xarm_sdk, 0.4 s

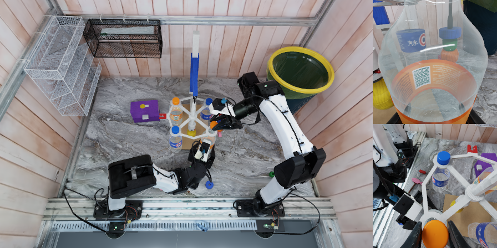R 254 -92 287, -15 78 -61, 98 17 -2, 29. L 242 -75 127, 92 -37 -12, -38 -92 -5, 56. Camera -130 20 947, 50 -1 -86, -1 -100 1
right.set_servo_cartesian([254.2, -92.4, 287.3, -177.9, -52.4, 98.3])
right.set_gripper_position(275)
left.set_servo_cartesian([241.5, -74.7, 127.4, -155.9, -82.7, -46.4])
left.set_gripper_position(526)

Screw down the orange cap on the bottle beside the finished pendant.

right.set_servo_cartesian([249.4, -89.6, 284.4, -177.9, -52.5, 99.3])
right.set_gripper_position(218)
left.set_servo_cartesian([243.9, -79.4, 139.9, -169.3, -84.7, -32.7])
left.set_gripper_position(148)
